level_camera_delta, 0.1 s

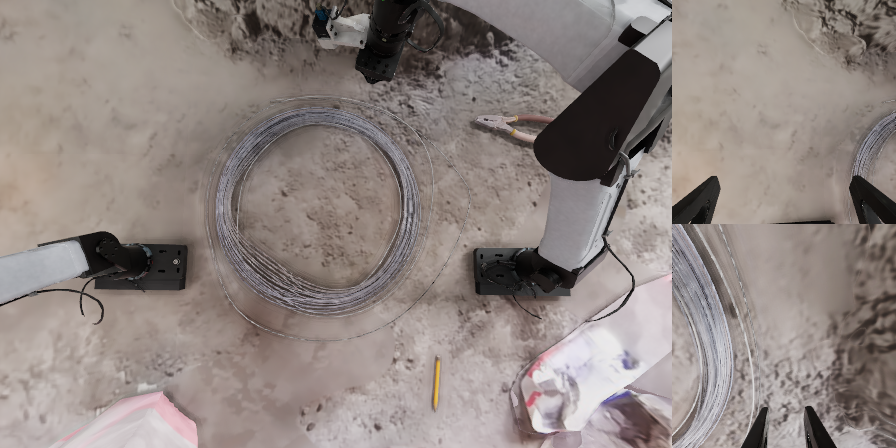R 63 467 330, -6 99 11, 33 -9 94, 27. L -460 241 237, 3 88 48, 100 0 -5, 95. Camera 559, -2 100 8, 100 2 0

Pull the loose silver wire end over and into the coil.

R488513493493494498499
